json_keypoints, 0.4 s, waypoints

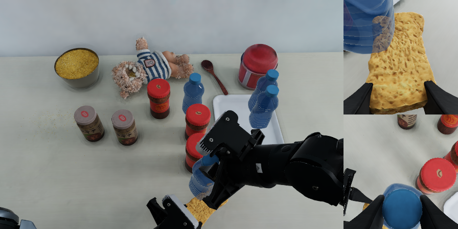R 200 -53 240, 38 47 -80, 78 -63 0, 33. L 136 -26 76, 53 -62 -58, -76 -65 0, 44. Camera 12 24 702, 55 0 -84, -1 -100 0
{"right": {"points": [154.2, -108.9, 335.5, 178.8, -36.1, 239.6, 220.3, -69.5, 239.6]}, "left": {"points": [72.4, 48.0, 145.4, 111.7, -47.0, 75.6, 160.4, -4.9, 75.4]}}

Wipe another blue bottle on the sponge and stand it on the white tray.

{"right": {"points": [188.5, -170.8, 357.3, 236.8, -118.1, 260.4, 249.5, -133.6, 260.4]}, "left": {"points": [72.9, 47.9, 145.7, 129.1, -32.8, 76.3, 144.2, -19.8, 76.3]}}
